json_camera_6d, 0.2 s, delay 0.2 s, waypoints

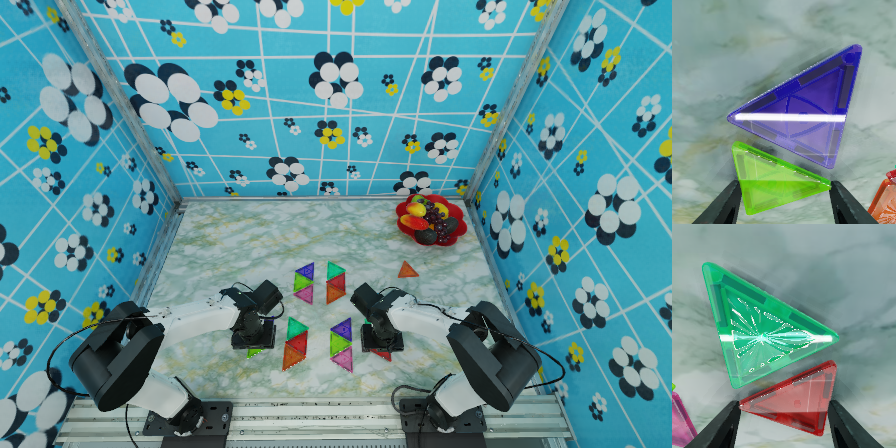R 120 343 859, 0 65 76, 100 -2 1, 62. L -216 337 865, 0 64 77, 100 -2 1, 62. Camera 898, 0 -64 -77
{"right": {"position": [0.120, 0.343, 0.859], "rotation": [-0.027, -0.759, 0.651, 1.000, -0.023, 0.014], "gripper": 0.062}, "left": {"position": [-0.216, 0.337, 0.865], "rotation": [-0.020, -0.766, 0.643, 1.000, -0.015, 0.014], "gripper": 0.062}}

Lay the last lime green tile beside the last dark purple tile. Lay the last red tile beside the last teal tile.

{"right": {"position": [0.119, 0.337, 0.864], "rotation": [-0.019, -0.759, 0.650, 1.000, -0.018, 0.008], "gripper": 0.057}, "left": {"position": [-0.216, 0.331, 0.869], "rotation": [-0.016, -0.764, 0.645, 1.000, -0.009, 0.014], "gripper": 0.057}}
